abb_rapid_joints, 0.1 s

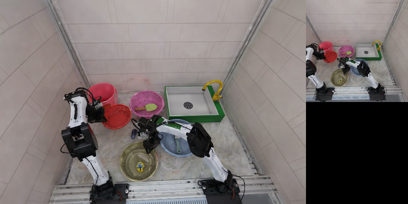R joints 53 133 110 -72 -22 6, 205 79 50, -34 16 -93, -67 66 35, 44. L joints 20 110 105 -88 25 9, 353 353 181, 8 -41 -91, -16 90 -42, 3. Camera -126 82 909, 65 -3 -76, -4 -100 1
T_ROB_R: MoveAbsJ [53.2,132.5,110.1,-71.9,-21.7,5.8], vmax, fine, tool0;
T_ROB_R: g_MoveTo 43.9;
T_ROB_L: MoveAbsJ [19.8,110.4,104.7,-87.9,24.9,9.3], vmax, fine, tool0;
T_ROB_L: g_MoveTo 2.8;

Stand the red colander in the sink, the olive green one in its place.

T_ROB_R: MoveAbsJ [51.9,132.1,117.1,-79.4,-21.7,4.5], vmax, fine, tool0;
T_ROB_R: g_MoveTo 44.1;
T_ROB_L: MoveAbsJ [15.9,112.1,109.3,-88.4,25.0,2.5], vmax, fine, tool0;
T_ROB_L: g_MoveTo 0.0;
